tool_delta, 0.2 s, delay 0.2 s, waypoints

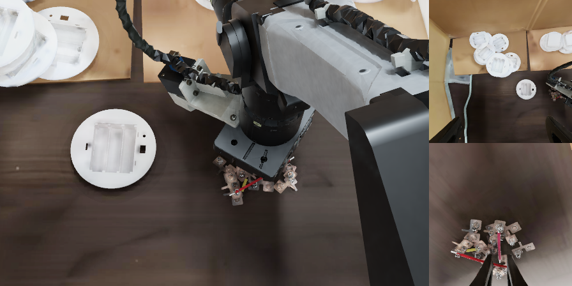R 57 688 268, 0 100 -1, 52 1 86, 18. L -199 388 280, -2 87 50, 100 3 0, 93. Camera 712, 1 93 38, 100 -1 0

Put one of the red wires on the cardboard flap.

R500500507500500500499
